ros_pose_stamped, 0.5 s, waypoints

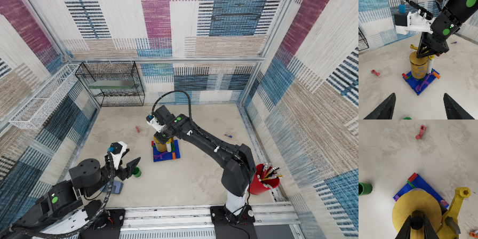R 334 34 186, 32 41 -85, 78 -62 0, 16. L 199 135 257, 75 -54 -38, -59 -81 1, 65. Camera -45 -60 794, 62 -1 -78, -3 -100 -1
right_pose: {position: {x: 0.3337, y: 0.0341, z: 0.1858}, orientation: {x: -0.866, y: -0.419, z: -0.245, w: 0.118}}
right_gripper: {position: 0.0157}
left_pose: {position: {x: 0.1985, y: 0.1346, z: 0.2571}, orientation: {x: 0.790, y: -0.254, z: 0.530, w: 0.174}}
left_gripper: {position: 0.0651}

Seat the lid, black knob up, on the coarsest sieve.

right_pose: {position: {x: 0.3337, y: 0.0329, z: 0.1756}, orientation: {x: -0.868, y: -0.420, z: -0.238, w: 0.114}}
right_gripper: {position: 0.0000}
left_pose: {position: {x: 0.1985, y: 0.1345, z: 0.2571}, orientation: {x: 0.790, y: -0.254, z: 0.530, w: 0.174}}
left_gripper: {position: 0.0660}
